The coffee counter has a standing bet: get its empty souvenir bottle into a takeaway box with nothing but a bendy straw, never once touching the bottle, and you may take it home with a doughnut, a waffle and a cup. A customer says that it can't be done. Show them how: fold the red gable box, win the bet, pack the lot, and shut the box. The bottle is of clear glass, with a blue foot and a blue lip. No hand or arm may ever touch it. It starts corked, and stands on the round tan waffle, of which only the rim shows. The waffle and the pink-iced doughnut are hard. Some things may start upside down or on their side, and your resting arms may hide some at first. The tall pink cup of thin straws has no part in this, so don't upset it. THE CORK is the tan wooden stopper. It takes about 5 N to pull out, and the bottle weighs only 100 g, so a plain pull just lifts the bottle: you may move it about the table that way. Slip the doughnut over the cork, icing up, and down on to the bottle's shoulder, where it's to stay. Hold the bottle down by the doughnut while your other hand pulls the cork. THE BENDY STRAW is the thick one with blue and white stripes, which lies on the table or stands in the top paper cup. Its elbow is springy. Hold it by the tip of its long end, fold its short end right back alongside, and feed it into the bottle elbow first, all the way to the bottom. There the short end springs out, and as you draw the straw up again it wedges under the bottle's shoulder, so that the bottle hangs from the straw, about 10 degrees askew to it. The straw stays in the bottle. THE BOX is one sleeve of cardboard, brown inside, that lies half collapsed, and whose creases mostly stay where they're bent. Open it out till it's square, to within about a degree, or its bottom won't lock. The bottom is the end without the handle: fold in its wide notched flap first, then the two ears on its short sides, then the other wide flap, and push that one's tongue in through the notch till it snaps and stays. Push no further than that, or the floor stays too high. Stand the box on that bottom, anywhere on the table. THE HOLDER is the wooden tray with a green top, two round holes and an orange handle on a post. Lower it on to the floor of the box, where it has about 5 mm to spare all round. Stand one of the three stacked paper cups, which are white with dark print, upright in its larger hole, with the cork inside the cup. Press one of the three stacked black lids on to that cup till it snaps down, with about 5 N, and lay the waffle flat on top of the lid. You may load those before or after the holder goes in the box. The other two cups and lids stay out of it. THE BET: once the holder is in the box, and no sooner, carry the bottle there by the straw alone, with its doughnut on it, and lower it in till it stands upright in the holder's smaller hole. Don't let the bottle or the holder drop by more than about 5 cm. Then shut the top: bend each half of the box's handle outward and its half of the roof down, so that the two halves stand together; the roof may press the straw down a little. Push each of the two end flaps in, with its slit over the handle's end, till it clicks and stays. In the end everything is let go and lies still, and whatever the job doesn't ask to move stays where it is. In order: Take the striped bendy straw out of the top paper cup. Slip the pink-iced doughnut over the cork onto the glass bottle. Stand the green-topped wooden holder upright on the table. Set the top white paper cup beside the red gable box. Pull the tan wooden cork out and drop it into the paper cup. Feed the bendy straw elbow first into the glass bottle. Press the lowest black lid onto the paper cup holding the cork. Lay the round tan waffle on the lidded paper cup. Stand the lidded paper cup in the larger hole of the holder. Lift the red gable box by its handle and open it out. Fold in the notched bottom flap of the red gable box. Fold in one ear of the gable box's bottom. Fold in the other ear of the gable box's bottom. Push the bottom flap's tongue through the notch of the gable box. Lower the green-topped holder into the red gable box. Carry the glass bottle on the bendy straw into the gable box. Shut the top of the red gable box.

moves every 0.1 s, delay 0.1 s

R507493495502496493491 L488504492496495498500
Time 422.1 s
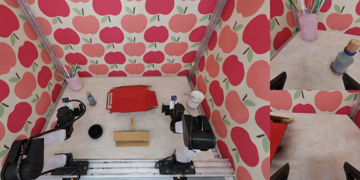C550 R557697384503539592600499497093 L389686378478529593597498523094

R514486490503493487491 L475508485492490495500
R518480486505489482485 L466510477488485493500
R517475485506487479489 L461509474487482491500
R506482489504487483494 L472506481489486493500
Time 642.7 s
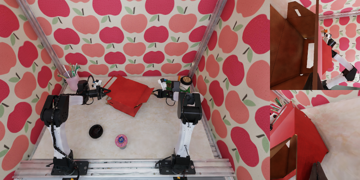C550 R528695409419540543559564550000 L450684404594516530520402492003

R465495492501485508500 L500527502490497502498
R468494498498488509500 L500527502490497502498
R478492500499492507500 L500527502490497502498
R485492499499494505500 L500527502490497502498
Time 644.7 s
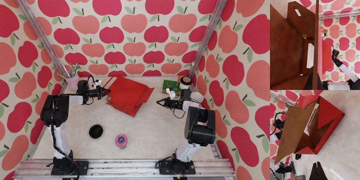C550 R534683377418540540550585518000 L450684404594516530520402492003

R498493481488506503500 L500527502490497502498
R498497484488506503500 L500527502490497502498
R497499484489505503500 L500527502490497502498
R497499485490505503500 L500527502490497502498
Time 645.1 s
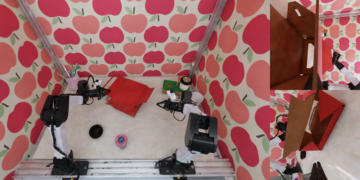C550 R533681372419542541548587507000 L450684404594516530520402492003

R497498487491504503500 L500527502490497502498
R497497488492504502500 L500527502490497502498
R496497488492503502500 L500527502490497502498
R496497489493503502500 L500527502490497502498
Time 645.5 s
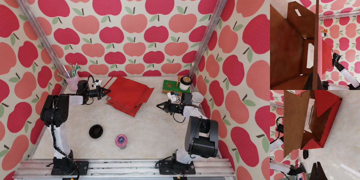C550 R533681370420543541546589498000 L450684404594516530520402492003

R497498491495502501500 L500527502490497502498
R498499493496501501500 L500527502490497502498
R498498495 L500527502490497502498
R498498495 L500527502490497502498
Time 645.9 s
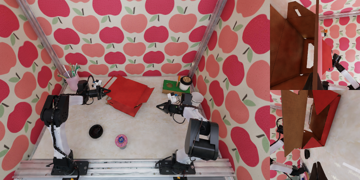C550 R532681368420543541545589494000 L450684404594516530520402492003

R498498495 L500527502490497502498
R498498496 L500527502490497502498
R498498496 L500527502490497502498
R498498496 L500527502490497502498
R498498496 L500527502490497502498
R498498496 L500527502490497502498
R499498496 L500527502490497502498
R499498497 L500527502490497502498
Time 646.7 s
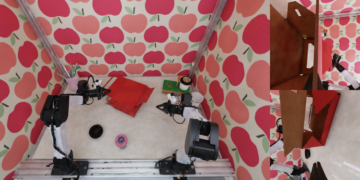C550 R532680368420544540545589492000 L450684404594516530520402492003

R500499498 L500527502490497502498
L500527502490497502498
L500527502490497502498
L500527502490497502498
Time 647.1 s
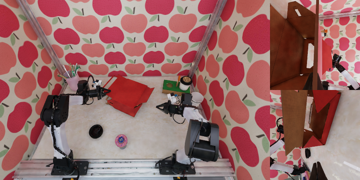C550 R532680367420544540545589492000 L450684404594516530520402492003

L500527502490497502498
R494486502499501500500 L501527501490498502498
R488472504497502501500 L502526500490498502498
R488469505498502502500 L502526500490499502498
R487461510497503503500 L503526499490499501498
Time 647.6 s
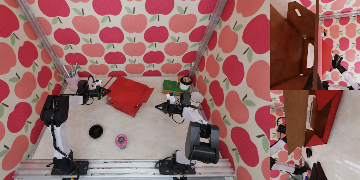C550 R529677367419544539544589490000 L450684404594516530520402492003

R486462511495504503500 L504526498490499501498
R482459512493504503500 L505526497490500501498
R487468510495504503500 L505526497490500501498
R482478514495505503500 L505526497489500501498
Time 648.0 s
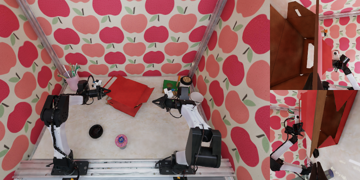C550 R524666369419543539542590487000 L450684404594516530520402492003

R475488518493505503500 L505526498490500501498
R473490521495505503500 L505526498490500501498
R480498525498506503500 L505526499490500501498
R487509525500507502500 L505526499490500501498
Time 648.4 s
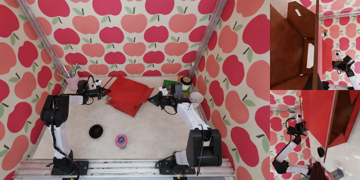C550 R515663371418545536539589478000 L450684404594516530520402492003

R497523518501506501500 L506526499490500501498
R505535510502505501500 L505526499490500501498
R512540506503504501500 L505526498490500501498
R514539506505503501500 L505526498490500501498
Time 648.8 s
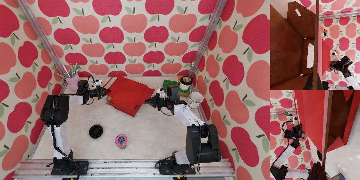C550 R513672372419546537538589473000 L450684404594516530520402492003

R511536510507502502500 L505526498490500501498
R505535511509500503500 L505526498490500501498
R495533514511499505500 L505526498490500501498
R489531516512499506500 L505526498490500501498
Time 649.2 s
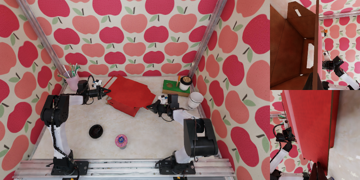C550 R516687371420546538536588470000 L450684404594516530520402492003

R481525521512499507500 L505526498490500501498
R475519524513499508500 L505526498490500501498
R473512525512501507500 L505526498490500501498
R474506526512503507500 L505526498490500501498
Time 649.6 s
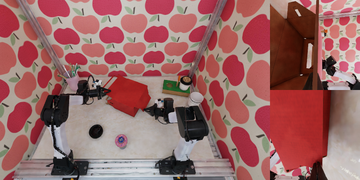C550 R511699374417540539532591474000 L451684404594516530520402492003

R480497523511504505500 L506525498490500501498
R484492521510504504500 L507524497490501501498
R487488520509503503500 L508523496491502500498
R486487520509502502500 L508522496491502500498
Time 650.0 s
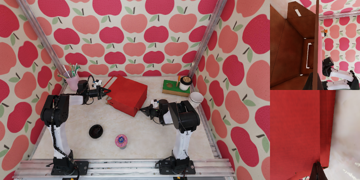C550 R505703377416536541528593476000 L451684404594516530520402492003

R486486520510501502500 L510521495491503500498
R486485519510500502500 L510521494491503500498
R485484519510500502500 L511519493491504499498
R482482520510500503500 L512518492492505499498
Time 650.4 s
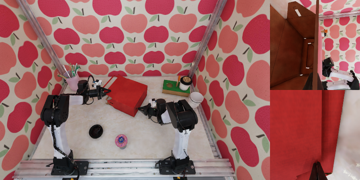C550 R501703379416535542528593476000 L451684404594516530520402492003

R482482520510500503500 L513518491492505499498
R482481520510500503500 L514517490492506499498
R486481518511500503500 L514517490492506499498
R489482516511500503500 L514517490492506499498
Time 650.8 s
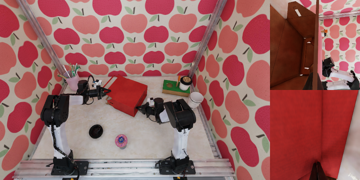C550 R498702381416535541528593477000 L451684404594516530520402492003

R492483514510500503500 L510518494492503500498
R493483514510500503500 L507519498492501500498
R501486510509501502500 L503520501492499501498
R510489507508501502500 L500521505493497502498
R517492503507502501500 L501521504493498501498
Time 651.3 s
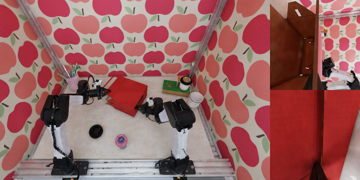C550 R498702381416535542527593477000 L451684404594516530520402492003

R523495498506501501500 L501521504493498501498
R529487494509500498500 L501515504495499501498
R531476492512498496500 L502510505497499501498
R534469490514496493500 L502506505499500500498
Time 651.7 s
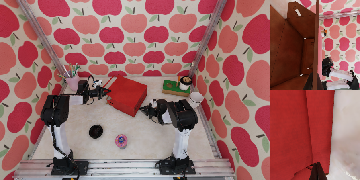C550 R505703380418537544528593475000 L451684404594516530520402492003

R536471487513494491500 L503501505501500500498
R527483487509494492500 L503500505
R524491483506494493500 L503501505
R521496483504494493500 L503501505
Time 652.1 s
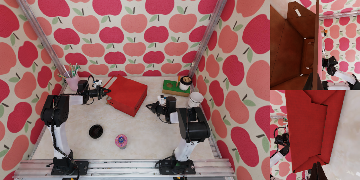C550 R517693378421537549535593487000 L451684404594517530520402492003

R521494483504494494500 L503500505
R518492488504495495500 L503501505
R513492490504495496500 L503500505
R510492492504495497500 L503500505
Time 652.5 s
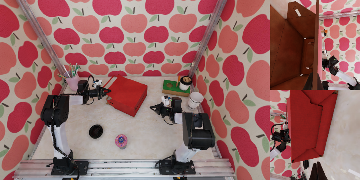C550 R523692373422541547541590489000 L451684404594517530520402492003

R510489496505496498500 L503501505
R509487499506496498500 L502501505
R508487500506496498500 L503500505
R507487500506496499500 L503500505
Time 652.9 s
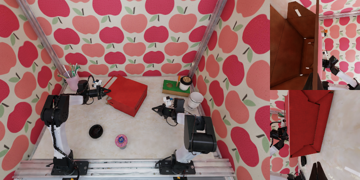C550 R526692371423544546545589490000 L451684404594517530520402492003

R508487500506497499500 L502500505
R507487500505497499500 L503500505
R504488501505497500500 L503500505
R502488503505497501500 L502501505
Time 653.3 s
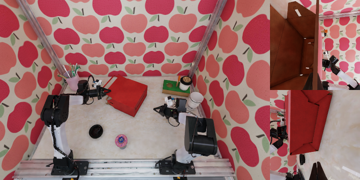C550 R529691370424545546547588492000 L451684404594517530520402492003

R501490503505497501500 L502501505
R501490504505498501500 L502500505
R500489504505498501500 L503500505
R500489505505498501500 L502500505
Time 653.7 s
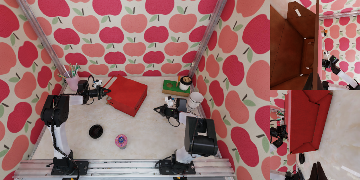C550 R529691369423545545547588492000 L451684404594517530520402492003

R500489505504498501500 L503500505
R500490505504498501500 L502501505
R501490505505498501500 L502501506
R501489505505498501500 L502501505
R500490505505498501500 L502501505
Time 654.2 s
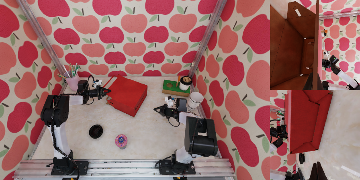C550 R529691369423546545548588492000 L451684405594517530520402492003

R500490505505498502500 L502500505
R501489505505498502500 L502501505
R500489505505498502500 L503500505
R501490505505499501500 L502500505
R501490506505499501500 L502501505
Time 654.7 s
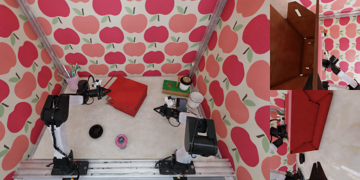C550 R529690369423545545547588493000 L451684405594517530520402492003

R501490505505499501500 L503500505
R501490506505499501500 L503501505
R501490506505499501500 L502501505
R501490505505499501500 L502501505
R501490505505499501500 L503501505
R501490505505499501500 L502501505
R501490506504499501500 L502501505
R501491505504499501500 L502501505
R501491505504499501500 L502500505
R509485516506501496514 L508487503505501506498
R518480526508504491507 L514474501509501512498
R518481526508504491500 L514474500510501512498
R523484527507506487500 L515466497512501514498
R527488527505508485505 L512458497515502515498
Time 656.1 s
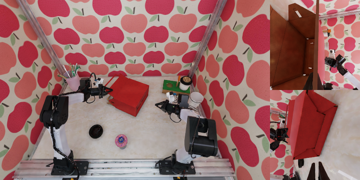C550 R532685375427546550552585497005 L454682404592525530529405490003

R527488528504508485505 L511454498515502514498
R531486530505509483507 L513447497517504514498
R532489530503509482505 L513442497520504514498
R531492528502509483500 L511441499521504513498
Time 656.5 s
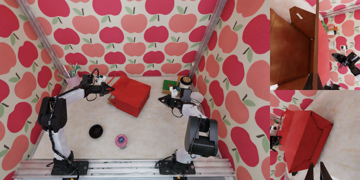C550 R538679383437552558563578499012 L458677403587539530545412486003

R532492529502509482506 L511439498523506513498
R534493529501509482505 L511438498524507513498
R532494527501509483500 L510441500523507511498
R535491529502509482505 L510441499523508511498
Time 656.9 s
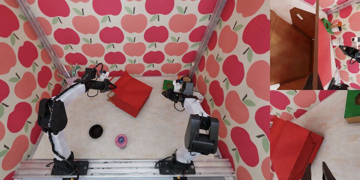C550 R545674391450558564574567497018 L462669401581551530558422475003

R536491529502509481505 L509441498524509511498
R534491528501508482500 L508443499523509509498
R536489529502509481505 L510444500524509509498
R537488529501509480505 L511446501524509510498
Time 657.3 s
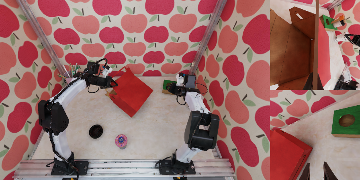C550 R553669399464563569584554494023 L465661399575559530566435463003

R535490526501509482500 L511449503522509509498
R537488527501509481500 L512452504522510509498
R538488527501509481500 L511457504522510510498
R536489526501509482500 L510461504521509508498
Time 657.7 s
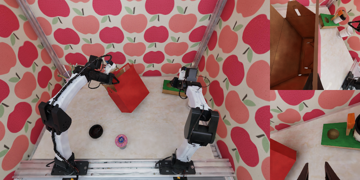C550 R561664407479566573591540489027 L468652397569565532571450450003

R537487527502509481500 L511460502522510508498
R539486527502510480500 L512459502523511508498
R536486525502509482500 L511461504523510506498
R538484526502510481500 L511462503524511505498
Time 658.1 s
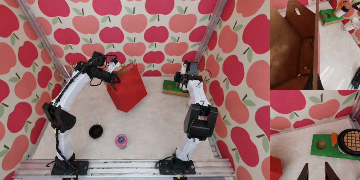C550 R569659415495566575596525484027 L471647394562571533572466439003

R539483526502510480500 L510464501524512505498
R536485525501509481500 L510462504524511504498
R528505524500509485500 L513459504527512504498
R520525523497508488500 L514460503528514505498
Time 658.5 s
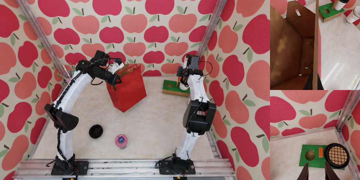C550 R577653422511563577597510479027 L473645391557575535568481429003

R514528519497507492500 L512463505525511502498
R508532521499505494500 L513459505527512502498
R502529522501504496500 L513456504529513503498
R502518519504503496500 L514453500533514504498
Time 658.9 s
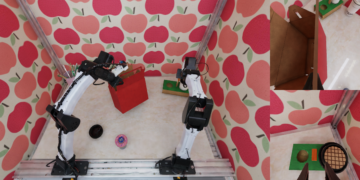C550 R580663425518568571597502474027 L475644388552577537560498420003

R504514515503503497500 L515450496535515504498
R506507511503503498500 L513447494538514502498
R506501511504503498500 L511442497541513500498
R506501510504503498500 L511441499543512498498
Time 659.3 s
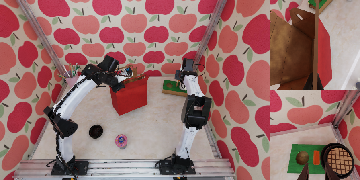C550 R579667427518568571597501474027 L478646382546579540545519413003

R506501510504503498500 L513439502544511496498
R506502510504503498500 L515440503544511495498
R506502509503503498500 L516440504544510494498
R505503509503503498500 L515440504545509494498
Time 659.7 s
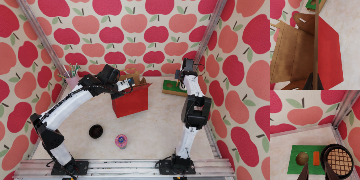C550 R579667427519567572597501474027 L478646375544574551528543414003

R505503508503503498500 L514439503545508493498
R505503509503503499500 L513439502545507492498
R505503509503503499500 L513439502545506490498
R505503508503503499500 L512440502546505489498
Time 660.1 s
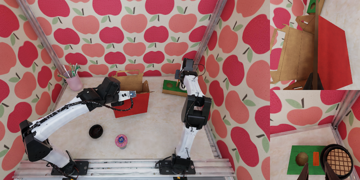C550 R579667427519567572596501474027 L479648369545563563511566426003

R505503509503503499500 L511441501546504488498
R505503509503503499500 L510440500546503487498
R505503508503503499500 L509439499545502486498
R505503509503503499500 L510444498543501486498
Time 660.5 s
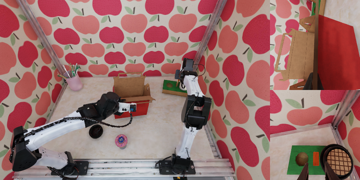C550 R579667427519567572596501474027 L480653363547548574498585447003

R505503509503503499500 L510446498540500485498
R505503509503503499500 L509445499535500483498
R505503508503503499500 L508444503527499481498
R505503508503503499500 L507442506521498479498
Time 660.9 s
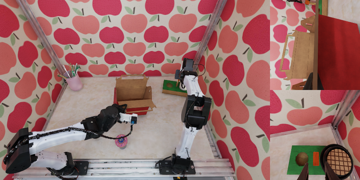C550 R579666427519567572596501474027 L482659359549532581490594469003

R504503507502502499500 L508444507517498478498
R503504506 L509450505514499479498
R503505506 L509456505511500480498
R503505506 L509459505510500481498
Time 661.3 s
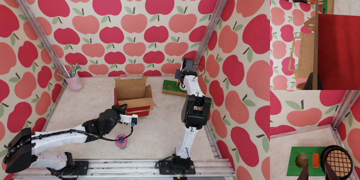C550 R579666428520566572596501473027 L482657359549525584492597476003

R503505506 L509461505509500482498
R503504506 L510463504509500483498
R503504506 L509463504509500483498
R503503505 L509462504508500483498
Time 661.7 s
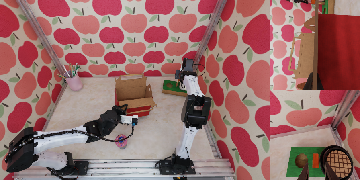C550 R580667428520566572596501473027 L483658359549523584494597477003

R502501504 L508461505508500483498
R502500504 L507461505508501484498
R502500504 L507461505508501484498
R502500504 L507460505508501484498
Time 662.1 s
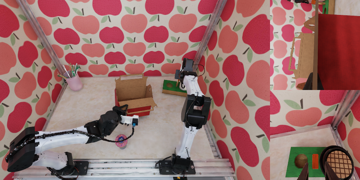C550 R580667428520566572596500473027 L483658359549522584494597478003

R502501504 L507460505508501484498
R502500504 L507460505507501484498
R502500504 L507460505507501484498
R502500504 L507460505508501484498
R502500504 L507460505508501484498
R502500504 L507460505507501484498
R502500503 L507460505508501484498
R501499503 L507460505508501484498
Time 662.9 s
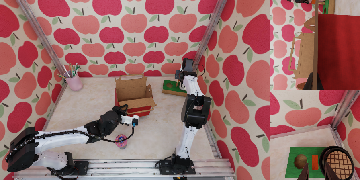C550 R580668429521566572596500472027 L483659359549522584494597478003

R500498502 L507460505507501484498
R500498501 L507460505508501484498
R500498501 L507460505508501484498
R500498501 L507460505507501484498
L507460505507501484498
L507460505508501484498
L507460505508501484498
L507460505508501484498
L507460505508501484498
L507460505507501484498
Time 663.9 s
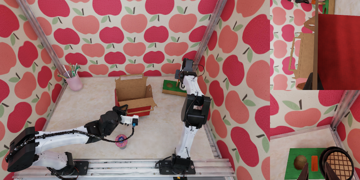C550 R580668429521566572596500472027 L483658359549522584494597478003

L508461504507501484498
L508462503507501485498
L508463503507501485498
L508463503507501485498
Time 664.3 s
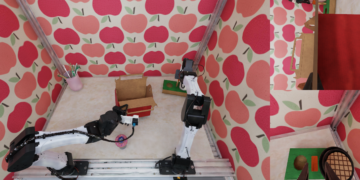C550 R580668429521565573596500472027 L483658359549522585495597478003

L508463503507501485498
L508464503507501485498
L507464503507501486498
L507464503507501486498
